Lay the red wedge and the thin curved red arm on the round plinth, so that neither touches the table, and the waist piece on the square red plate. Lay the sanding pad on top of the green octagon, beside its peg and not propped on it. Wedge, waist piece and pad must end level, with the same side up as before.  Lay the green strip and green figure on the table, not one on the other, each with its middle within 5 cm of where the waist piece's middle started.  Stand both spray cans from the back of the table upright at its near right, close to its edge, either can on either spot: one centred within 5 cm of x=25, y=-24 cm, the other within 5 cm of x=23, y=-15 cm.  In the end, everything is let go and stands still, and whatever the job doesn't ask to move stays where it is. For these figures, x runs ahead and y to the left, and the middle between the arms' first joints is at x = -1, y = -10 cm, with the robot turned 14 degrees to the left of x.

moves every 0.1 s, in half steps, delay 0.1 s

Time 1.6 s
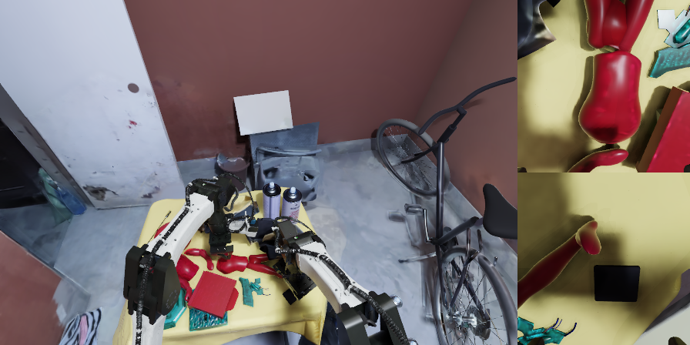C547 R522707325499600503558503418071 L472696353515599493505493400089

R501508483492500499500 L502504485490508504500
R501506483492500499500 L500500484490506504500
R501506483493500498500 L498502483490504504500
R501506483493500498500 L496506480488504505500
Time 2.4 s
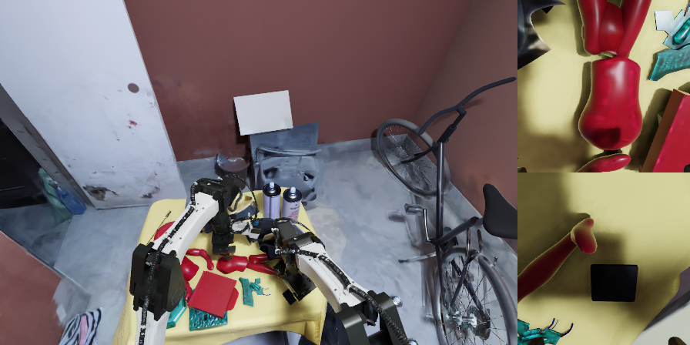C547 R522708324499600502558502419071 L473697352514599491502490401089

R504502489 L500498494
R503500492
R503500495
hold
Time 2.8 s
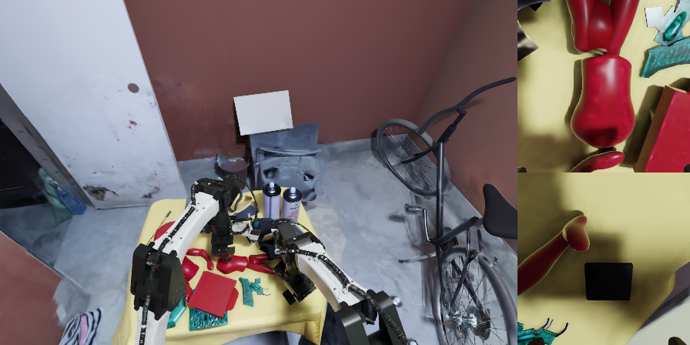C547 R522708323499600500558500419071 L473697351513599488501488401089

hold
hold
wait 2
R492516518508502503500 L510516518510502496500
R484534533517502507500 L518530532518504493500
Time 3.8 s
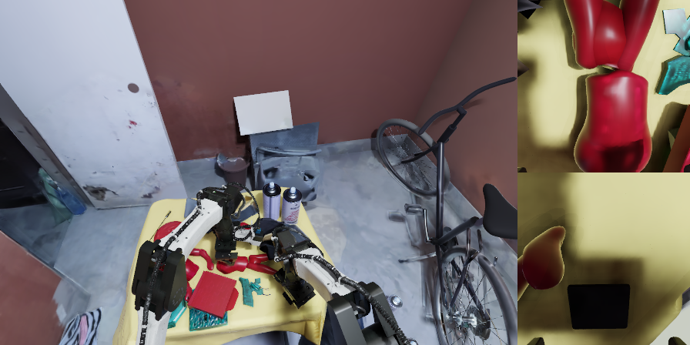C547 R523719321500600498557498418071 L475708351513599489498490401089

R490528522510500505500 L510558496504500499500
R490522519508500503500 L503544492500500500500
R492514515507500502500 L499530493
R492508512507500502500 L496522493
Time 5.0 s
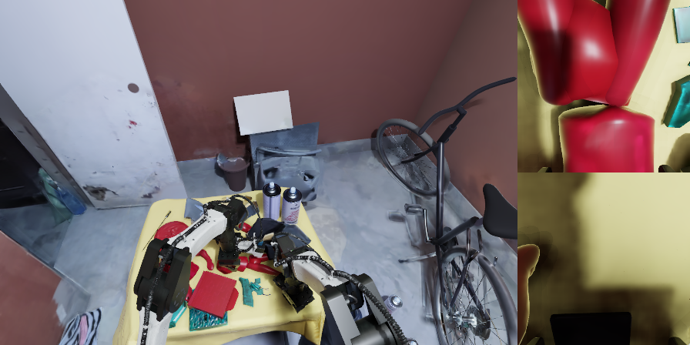C547 R523724321500600497557498418065 L476718349512599488496489401060

R495508510504498502480 L489502496494500502492
R498508504503498500493 L483496502491502502492
R501506502 L477486510490500504490
R502506499 L475478514486500505490
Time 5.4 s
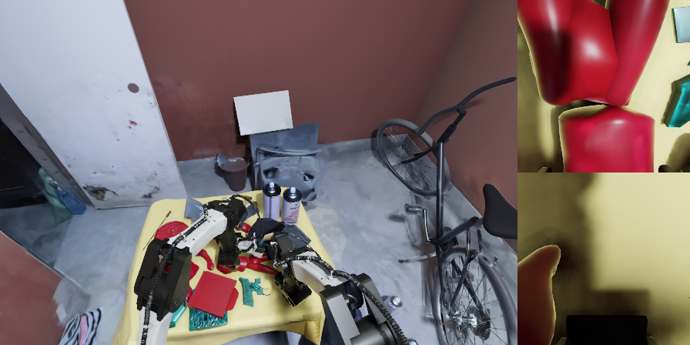C547 R522724322499600500557500418041 L476718349512598488495488401060

R503506500500500500494 L475442508490492504490
R501508502500500500494 L478408496493486504490
R502508499500500500494 L478382466502472499490
R502508499500500500504 L475364447510458496490
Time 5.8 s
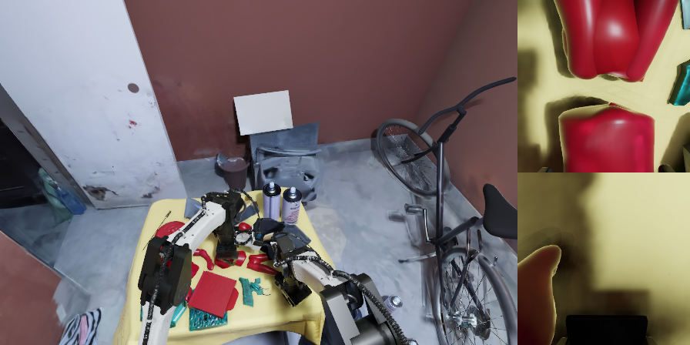C547 R522724322499600500557500418041 L474713352511598485498485401060

R502508499 L465380414516448494490
R502508499 L460402397521444490490
R502508499 L459460395515452493490
R502508499 L466504413510462494490
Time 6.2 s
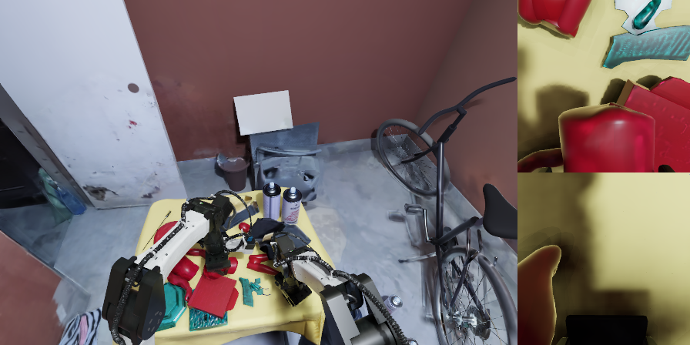C547 R522724322499600500557500418041 L468700335514599491518489402060

R502508499 L479518439505476496490
R502508499 L483516453502486499490
R502508499 L494494484507490496490
R502508499 L500480500510492494490
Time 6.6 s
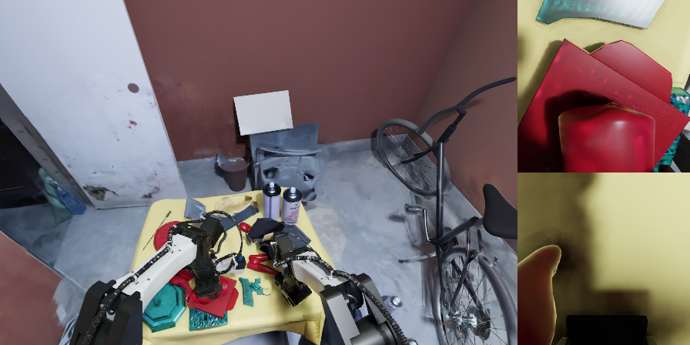C547 R522724322499600500557500418041 L462705322513599488528485405060

R502508499 L502474509510494494490
R502508499 L504474510510494494490
R502508499 L504476507509494495490
R502508499 L504476507509494495490
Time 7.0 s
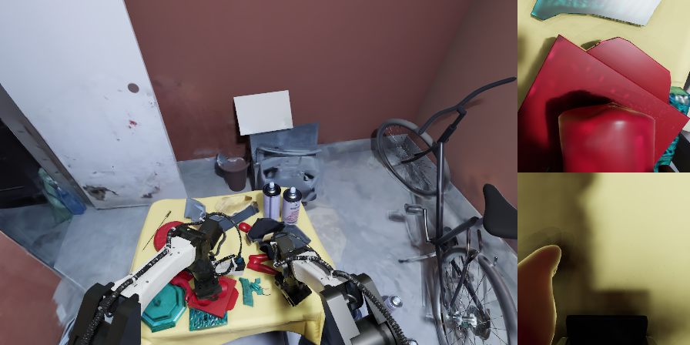C547 R522724322499600500557500418041 L462705321513599489529486405060

R502508499 L502478506509496495490
R502508499 L501484504505496496490
R502508499 L503492503
R502508499
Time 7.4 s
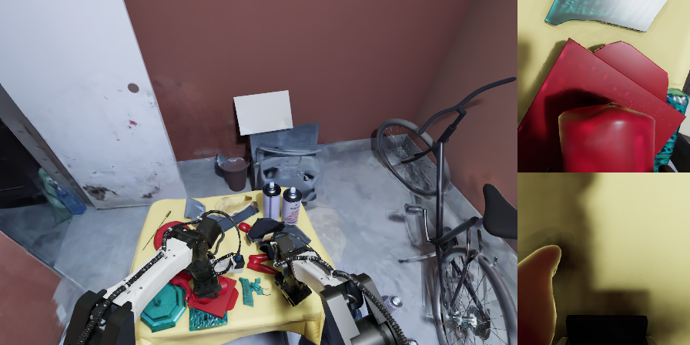C547 R522724322499600500557500418041 L463702322515599494530489405060

R502508499
R502508499
R502508499
R502508499 L502514509504500499490
R502508499 L506526516506500498490
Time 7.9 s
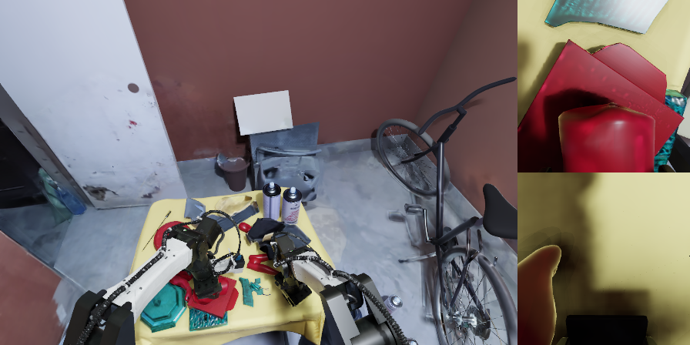C547 R522724322499600500557500418041 L463702322516599494530489405060

R502508499 L504536510
R502508499 L499544498498500501490
R502508499 L496536490494500502490
R502508499 L496526490493500504490
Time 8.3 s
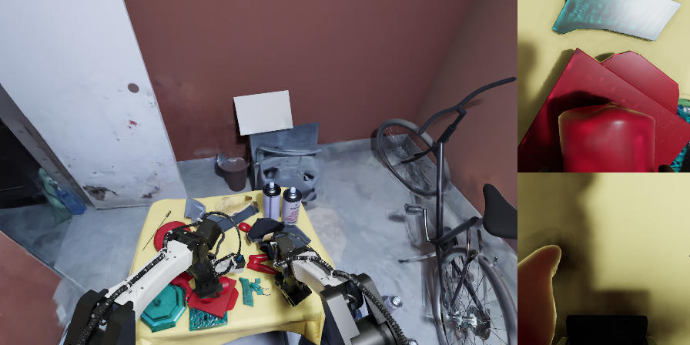C547 R522724322499600500557500418041 L463705323517599496530491405060

R502508499 L495522491494500502490
R502508499 L495522491493500504490
R505508493497498497500 L494524484491502505520
R507508486495498497500 L490524477487502506520
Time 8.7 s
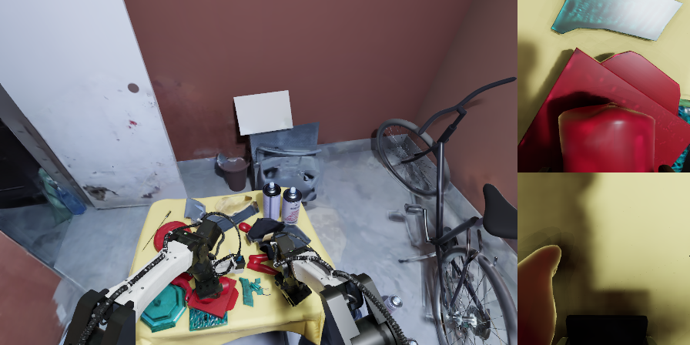C547 R522724322499600500557500418041 L463705323517599496530491405063

R512488474489496494500 L484502463481500509514
R515470463483492493500 L476480452475500511500
R501436459482470492500 L460438463479492513500
R484404461481450490500 L448400487488484511500
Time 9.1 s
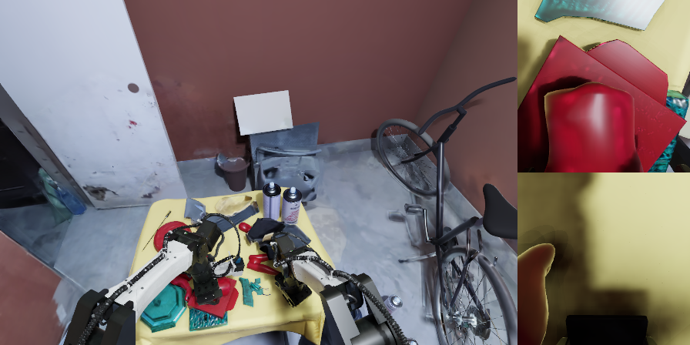C547 R522723320500600497558497419041 L462704320515599491531487406079

R442380485493416495500 L401410517501462510500
R413370501500392500500 L360438531506446513500
R396378503503378500500 L328470528502434517500
R394390503504374499500 L322486527497430518500
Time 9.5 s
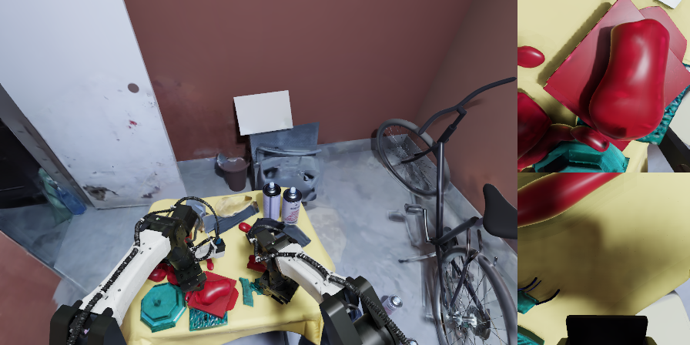C547 R510709318503600494586495449041 L448691326516599498551490415079

R394418503503374495500 L323492525494428518500
R394434503505374493500 L323496522490428519500
R394446503505374493500 L323504519483426517500
R394450503505372496500 L325510515478426514500
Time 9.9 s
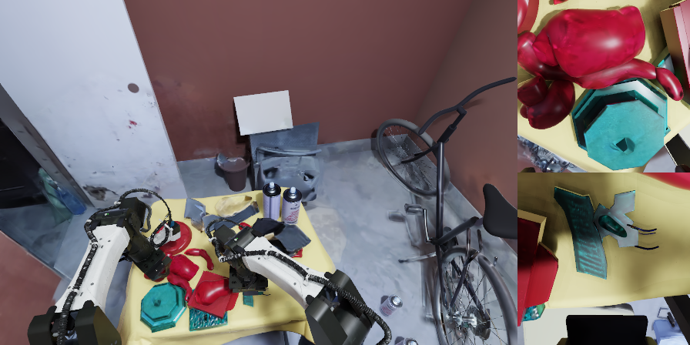C547 R488698318503600499599497511041 L419688332509599505582495443079

R394452503505372496500 L330510512475426511500
R392452501505370496500 L336508510477428510500
R386458503507370499500 L356508508478440508500
R381466503508370503500 L378510506481450506500
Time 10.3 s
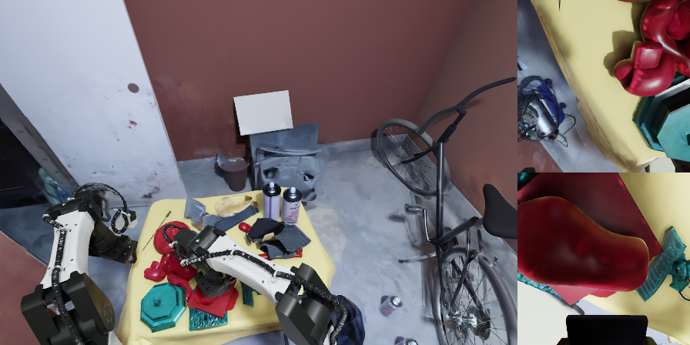C547 R467694318502600501573498568041 L391687338504600504598497481079

R378490506510372505500 L412514502483466504500
R372512505509372508500 L439516500486478502500
R381538503508384506500 L468518494486490502500
R390552498505394506500 L482518492487498501500
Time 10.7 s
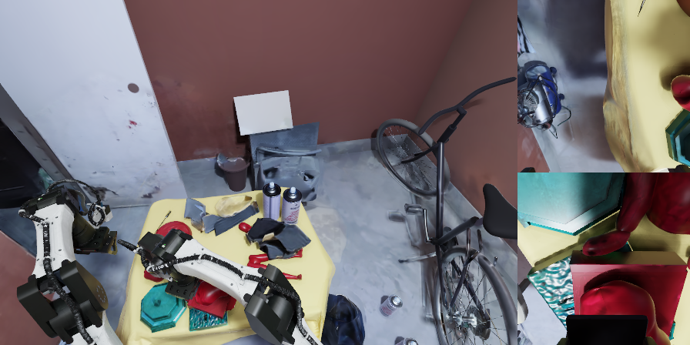C547 R446696318497600504521496598041 L376686342501600504600499499079

R408546501504416507500 L489520488487500501500
R416534501504434510500 L489522488487500501500
R433512505503458513500 L489522488487500501500
R446498508503476513500 L489522488487500501500
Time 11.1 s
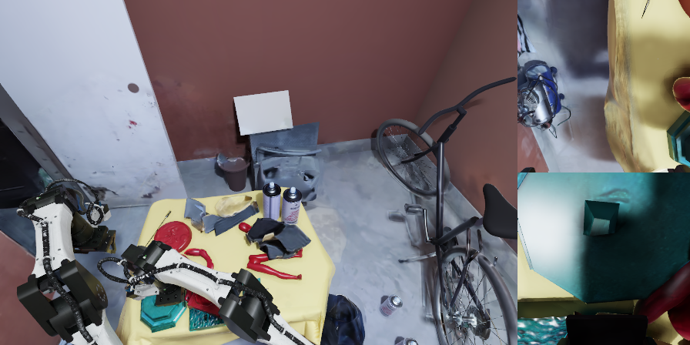C547 R434708317498600503481497598041 L376685342501600504600499500079

R463486506502488511500 L489522488487500501500
R476482503501492510500 L489522488487500501500
R487482498498494507500 L491520489489500502500
R490482498498496507500 L493512492491500502500
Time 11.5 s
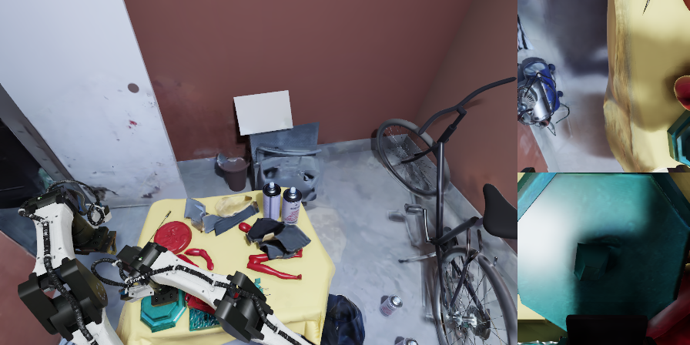C547 R430709318495600504476494597041 L375687342502600501600498500079

R490482498498496507500 L498502494
R490482498500496506500
R490482498500496506500
R492484499
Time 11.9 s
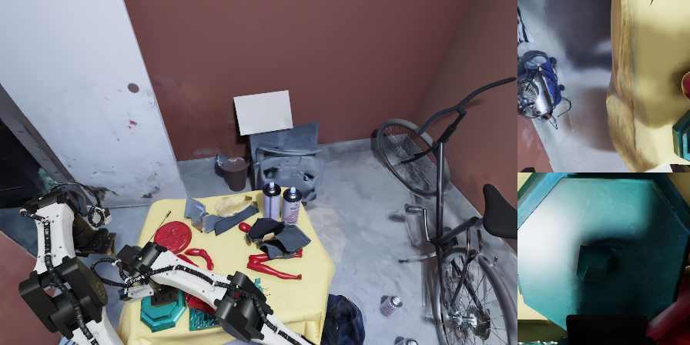C547 R429708318494600504475494597041 L375688341501600498600499500079

R499492498
hold
R503504497
R503504500
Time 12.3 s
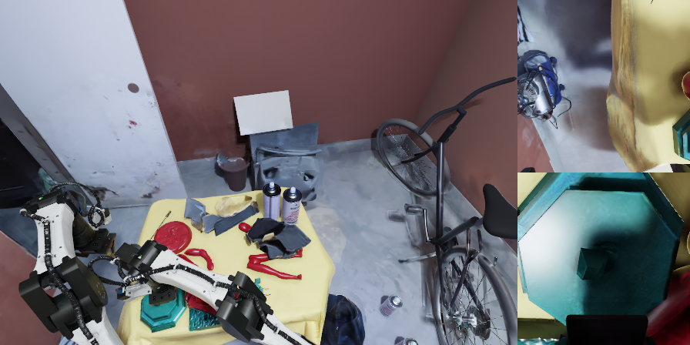C547 R428706318492600504474494596041 L375688341501600498600499500079

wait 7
R498514494499502496500
R494524490496502493500
R491532492499502496500
R486532496500500500500
R496514498
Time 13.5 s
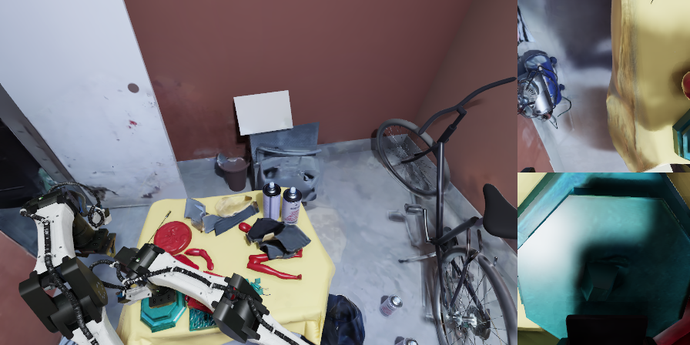C547 R428711316496600502472497596041 L375688341501600498600499500079

R496502501503502503500
R493494504502502506500
R493494504
R490496504502502506516 L497500503503498500500
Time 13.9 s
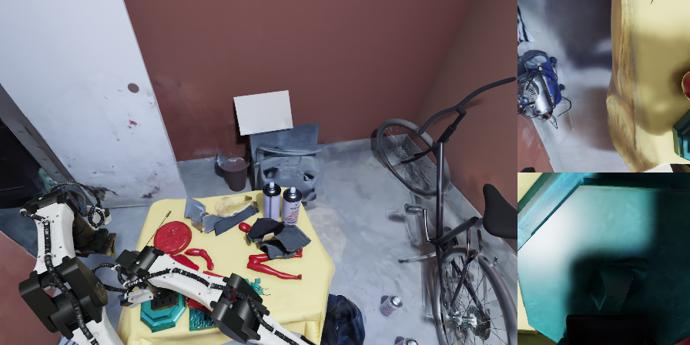C547 R429713316498600501472498596041 L375688341501600498600499500079

R490496504502502506516 L495500504503494500500
R490478501502504509511 L508502512505480503476
R492460494502504511500 L519504518505468506477
R513424497500512516500 L559510528507450508488
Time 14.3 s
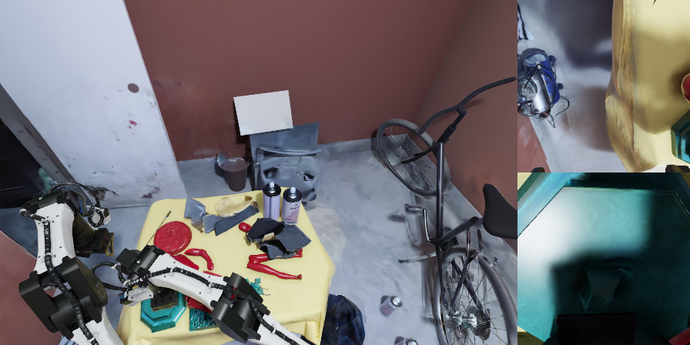C547 R428713317497600503473496596055 L375689341501600498600499505063

R533390501500520518500 L597512538508438509500
R564364516500532524500 L635508542509434511500
R587348533499542530500 L646500543511430512500
R620384552499550530471 L646502537509428513500
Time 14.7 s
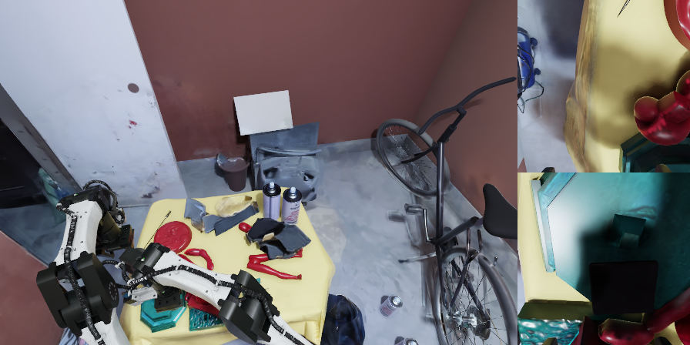C547 R436704314497600500479499598056 L393694345500600494596502528057

R632426566499554530471 L644506534505428512500
R639472559500552524485 L643512530502430511500
R634494556500548524500 L641516525501430510500
R628512556503546524500 L639522525496436511500
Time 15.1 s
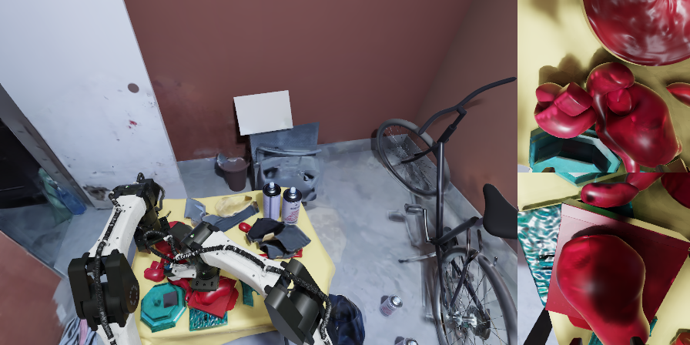C547 R464697321493600496505504600028 L419695351496600494585507552057

R626522557505544524500 L636528528492442509500
R610530550507538520500 L616528526491454508500
R593534543507532518500 L596524519492466507500
R562524528506522513500 L564516513495480504500
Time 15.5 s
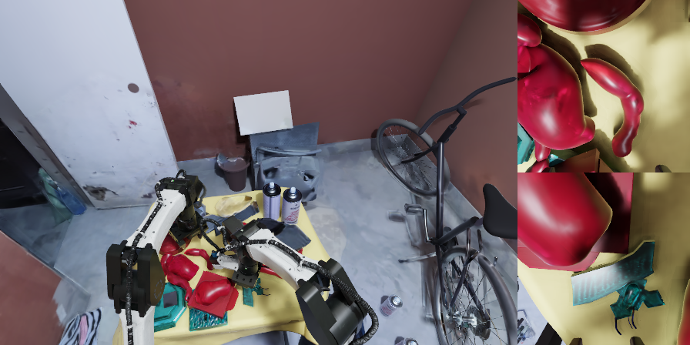C547 R489705326490599493530510595028 L443698357494600492572510569057

R544512517505516509500 L543512513497492503500
R516494515509508511500 L520510504
R500482516512504511500 L507510499
R494476518513502512500 L500510494494498502500
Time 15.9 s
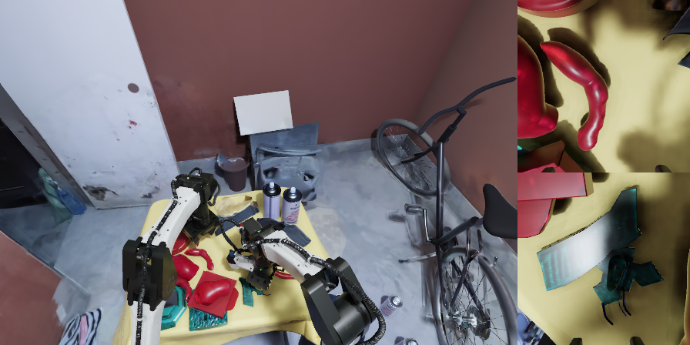C547 R497711326490599490538513592028 L450699360494600493569509572057

R494476518515502511500 L500510494
R493476517514502509500 L500510494
R495478515512502511500 L500510494
R496480514509502508500 L500508494
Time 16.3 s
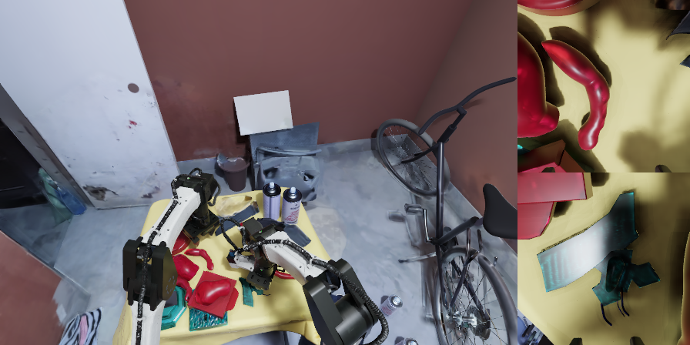C547 R497710327488599493538511592028 L450699360494599492568510572057

R498490510507502505500 L500506497
R498498504
hold
hold
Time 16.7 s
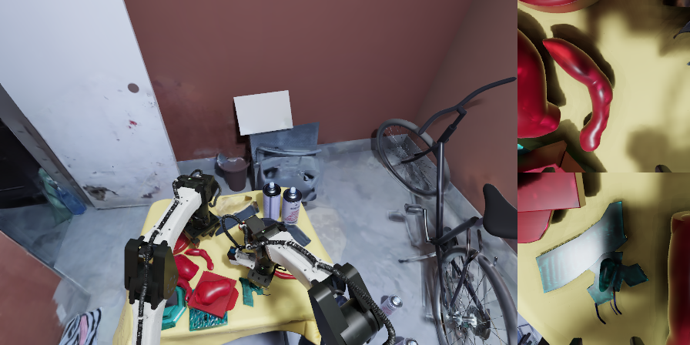C547 R497708328485599496538509592028 L450700359493599490568512572057

hold
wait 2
R489516515505500503495 L501514520509502498500
R478534530512500508495 L504530539519504497500
R476562524511502506500 L500568537519504497500
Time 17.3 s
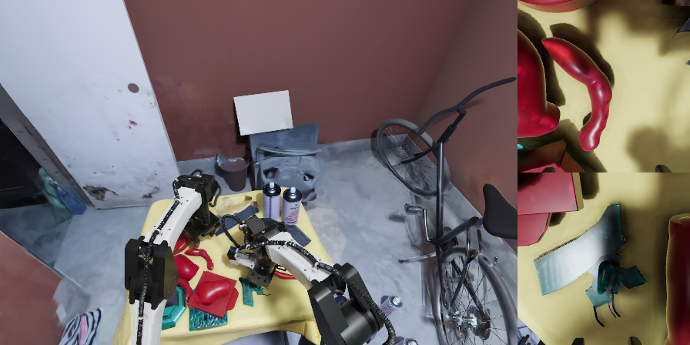C547 R496709329484599498538508592024 L450701360493599491568511572057

R476586515505502503500 L495600528516504497500
R486584499496500498500 L491598511509504498500
R494572490490500495500 L490580506509504498500
R495542488493500495500 L493552504507504499500
